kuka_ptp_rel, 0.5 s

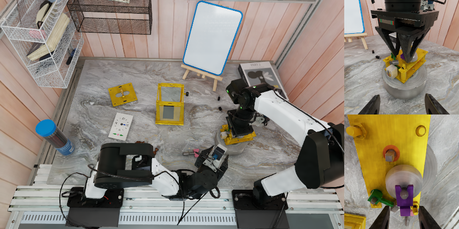R joints 20 85 63 -67 1 98, 236 -218 116, 1 0 -100, -98 -22 -1, 34. L joints -88 115 49 52 -51 -12, 145 -150 119, 80 -58 -16, -59 -81 0, 56. Camera -151 41 839, 54 -2 -84, 1 -100 2

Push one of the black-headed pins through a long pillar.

R: PTP_REL {A1 0.28, A2 -0.19, A3 6.18, A4 -6.17, A5 0.30, A6 -0.65}
R: GRIP(34.1)
L: GRIP(56.9)
